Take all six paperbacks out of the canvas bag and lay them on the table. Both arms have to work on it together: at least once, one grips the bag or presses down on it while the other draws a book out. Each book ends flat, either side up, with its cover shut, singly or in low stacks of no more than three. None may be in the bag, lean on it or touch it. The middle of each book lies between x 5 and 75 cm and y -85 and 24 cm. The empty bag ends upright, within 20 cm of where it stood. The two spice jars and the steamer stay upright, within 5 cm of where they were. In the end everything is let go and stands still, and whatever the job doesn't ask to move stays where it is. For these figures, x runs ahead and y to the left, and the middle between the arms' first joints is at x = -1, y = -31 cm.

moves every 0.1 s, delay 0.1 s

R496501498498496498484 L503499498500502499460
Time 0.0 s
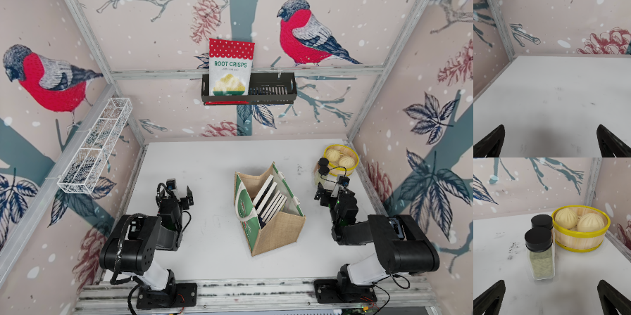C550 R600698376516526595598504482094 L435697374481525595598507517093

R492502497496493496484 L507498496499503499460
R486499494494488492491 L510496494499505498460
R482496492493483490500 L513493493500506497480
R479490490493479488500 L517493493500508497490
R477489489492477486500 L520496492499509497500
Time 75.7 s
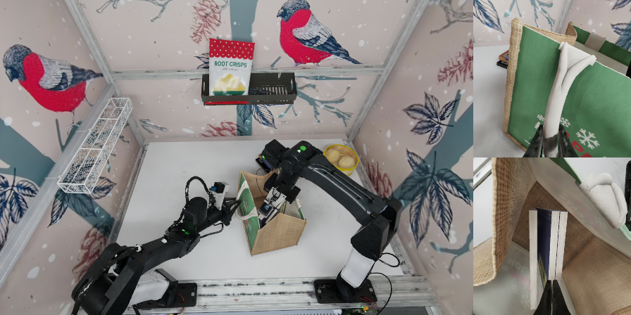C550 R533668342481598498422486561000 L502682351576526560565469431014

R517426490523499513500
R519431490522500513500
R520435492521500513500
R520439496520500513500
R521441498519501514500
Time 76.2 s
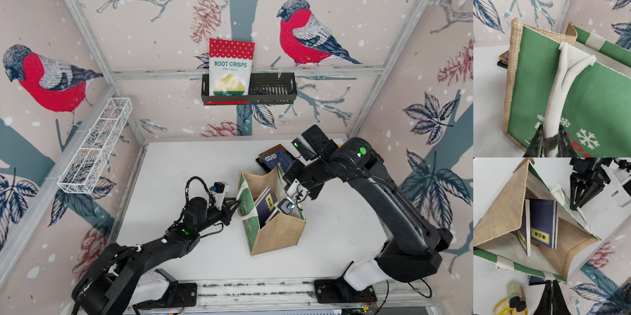C550 R539640338463589526428454552000 L502682351576526560565469431014

R520448501517502512500
R517453502515503511500
R509470501510501508500
R504485501505500505500
R500494501503499502500
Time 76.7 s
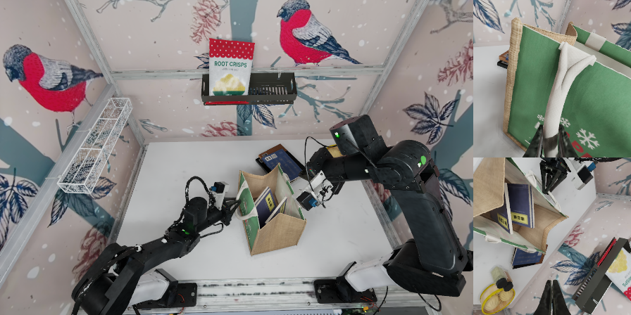C550 R545622337453577543437436544000 L502682351576526560565469431014

R499496502502499502500
R499495502502499502500
R499496502502499502500
R499496502502499502500
R499496502
R499496502
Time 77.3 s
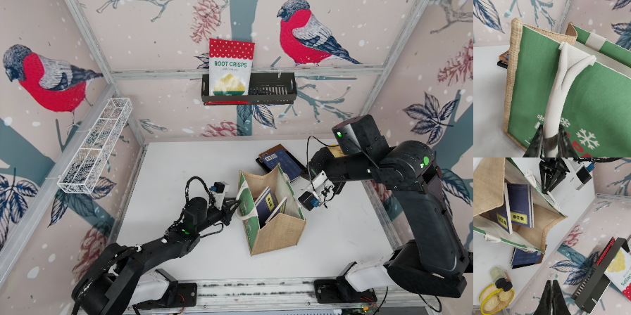C550 R546622337452576543437436544000 L502682351576526560565469431014

R499497501
R499498501
hold
hold
hold
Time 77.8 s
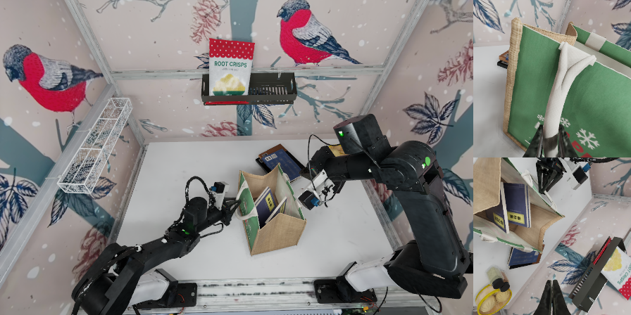C550 R545621338451575544438434542000 L502682351576526560565469431014

hold
R496507500497499499540
R492514501493499499540
R486525503489498498540
R481534505485498497540
R476542507481497496540
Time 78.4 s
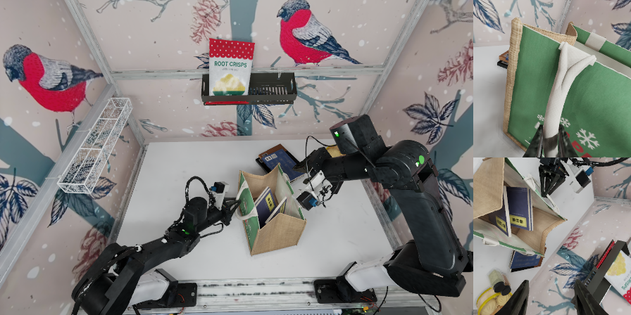C550 R544624338451578540436437544054 L502682351576526560565469431014

R474544508480498496528
R479535505483498498512
R481535503483498497505
R480536502482498497500
R479539502481498496500
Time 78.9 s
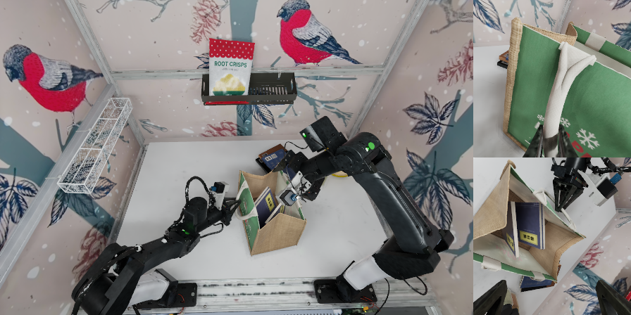C550 R536638341454586522432450553090 L502682351576526560565469431014

R480545504480499494500
R481546503480499493500
R484541501482499494500
R489540498484500492500
R494537494487500491500
